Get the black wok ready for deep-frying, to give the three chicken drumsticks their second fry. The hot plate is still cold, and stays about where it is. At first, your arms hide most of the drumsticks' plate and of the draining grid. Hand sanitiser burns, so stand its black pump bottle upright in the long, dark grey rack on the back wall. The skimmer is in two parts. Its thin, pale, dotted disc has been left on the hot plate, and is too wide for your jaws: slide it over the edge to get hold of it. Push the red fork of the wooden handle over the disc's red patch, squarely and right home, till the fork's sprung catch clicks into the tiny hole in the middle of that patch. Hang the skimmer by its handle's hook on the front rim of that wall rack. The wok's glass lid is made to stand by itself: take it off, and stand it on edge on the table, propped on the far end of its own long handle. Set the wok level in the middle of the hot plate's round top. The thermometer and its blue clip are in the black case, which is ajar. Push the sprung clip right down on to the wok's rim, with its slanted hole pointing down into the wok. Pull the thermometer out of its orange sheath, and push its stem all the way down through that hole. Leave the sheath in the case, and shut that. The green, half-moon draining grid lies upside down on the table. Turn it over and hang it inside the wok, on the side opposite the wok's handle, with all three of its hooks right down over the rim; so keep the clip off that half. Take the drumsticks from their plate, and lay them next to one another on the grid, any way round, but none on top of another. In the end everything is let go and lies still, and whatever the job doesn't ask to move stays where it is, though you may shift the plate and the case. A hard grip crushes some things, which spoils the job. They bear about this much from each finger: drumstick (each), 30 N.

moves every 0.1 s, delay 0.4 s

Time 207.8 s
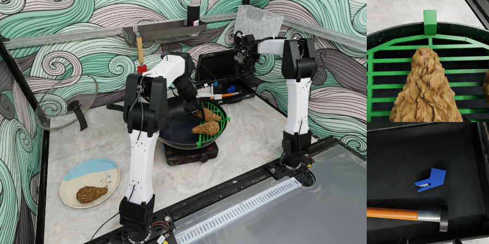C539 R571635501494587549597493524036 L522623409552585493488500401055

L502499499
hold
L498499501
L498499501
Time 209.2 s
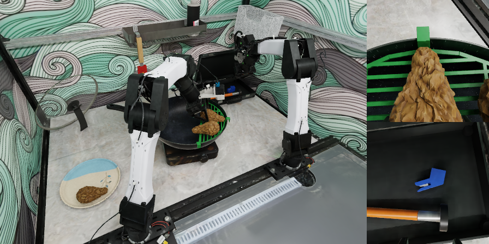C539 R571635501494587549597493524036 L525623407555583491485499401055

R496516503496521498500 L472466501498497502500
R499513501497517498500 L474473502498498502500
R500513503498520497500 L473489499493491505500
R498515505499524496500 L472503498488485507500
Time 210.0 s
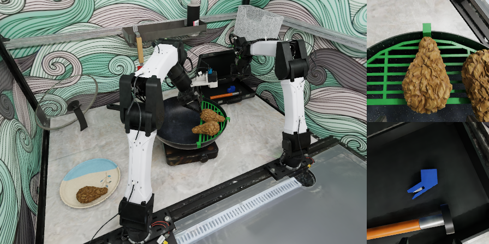C539 R568639505508588546600493495036 L517611408556583494490499400066

R498514501507530493500 L460501495489472512500
R498513501509529493500 L460499494490472512500
R498513499510529492500 L460499494490472512500
R497514497511528492500 L461500495491473512500
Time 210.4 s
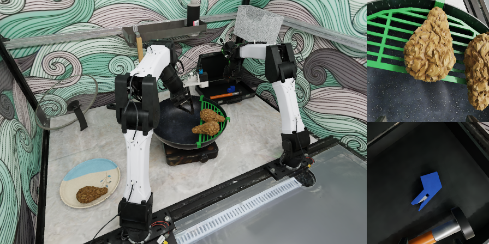C539 R562645508524587544594491467036 L507615409551586493516483403066

R493514498512524492500 L462502494490473512500
R490515498512521493500 L462503493490473512500
R495510497508515493500 L462502493491473512500
R501506497505510494500 L461501492491472512500
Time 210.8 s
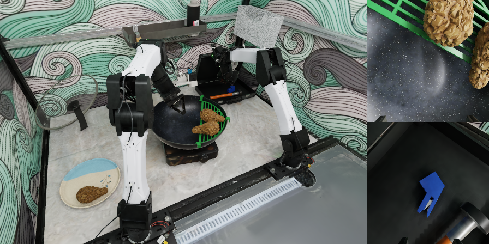C539 R558648511536582544584492447036 L497615408546589496538476411066

R508502496502506494500 L462501492492472512500
R510501497501504494500 L462501491492472512500
R509501497500503494500 L463502491492472511500
R508502497500503495500 L463502491492472511500
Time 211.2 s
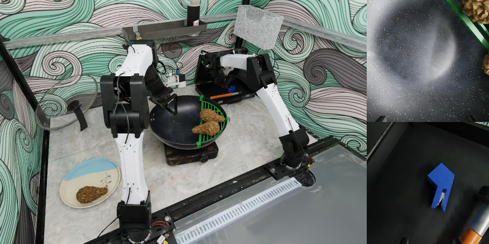C539 R553652512544577546574498433036 L487616407540592497560471426066

R507502497499502495500 L463503491493472512500
R504503498499501497500 L463503490493472512500
R502503499 L464503490494472512500
R500503500 L463502491494471512500
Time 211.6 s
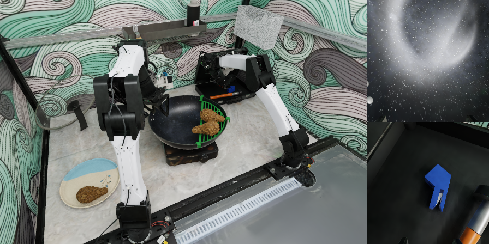C539 R554652512547575546572498430036 L477617406534594498579471446066

L464503491495471512500
L464503491495471512500
L465503490495471513500
L464503491496471513500
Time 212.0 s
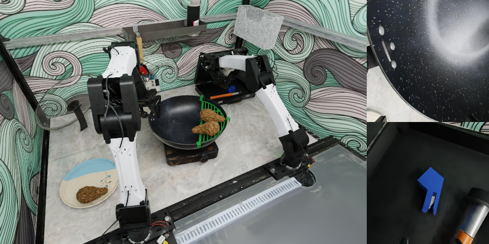C539 R555652512551574545570495429036 L467619403527596498593473474066

L465504490496471513500
L465504489496471513500
L465504489496471513500
L466504489497471514500
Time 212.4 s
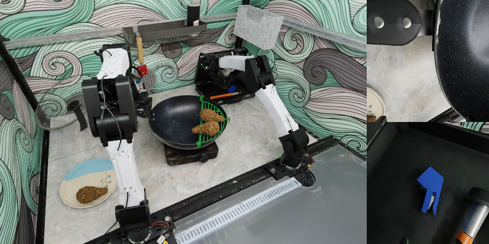C539 R555653512551574545570495429036 L459621400522598497598478498066

L466504489497471514500
L467504488497471514500
L467504488498471514500
L467505487498470514500
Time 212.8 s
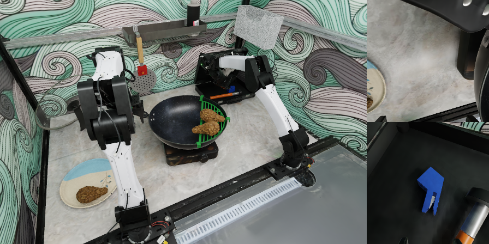C539 R555653512551574545570495429036 L450623396515599497596486524066

L468505487498470515500
L469504487498470515500
L469504487498471515500
L470505486498471515500
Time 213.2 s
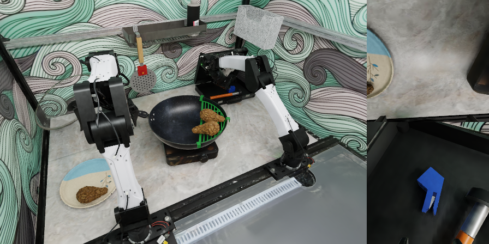C539 R555653512551574545570495429036 L443625392509599496587494549066

L470505485498470515500
L471505484498470516500
L471505484499470516504
L472505483499470517500
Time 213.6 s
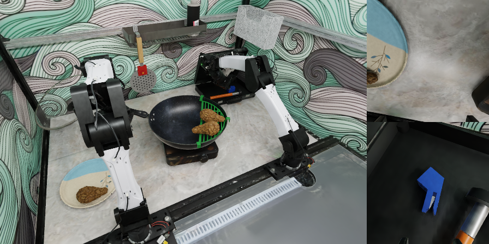C539 R555653512551574545570495429036 L436627387503600494571502570066

L472505482499470517500
L473504482499471517500
L473505482500471517500
L474505482500471517500
